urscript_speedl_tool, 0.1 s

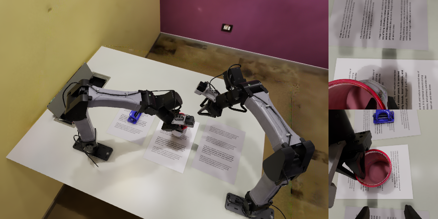R 167 684 450, -64 76 16, 37 13 92, 43. L 81 781 401, 59 79 -14, -33 8 -94, 14. Camera 916, 0 84 55, 100 -1 0

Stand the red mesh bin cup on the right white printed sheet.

speedl(in_tool([0.003, 0.001, -0.002, 0.00, 0.00, 0.00]), a=5) # right
rq_move(131) # right
speedl(in_tool([-0.001, 0.000, 0.003, 0.00, 0.00, 0.00]), a=5) # left
rq_move(255) # left
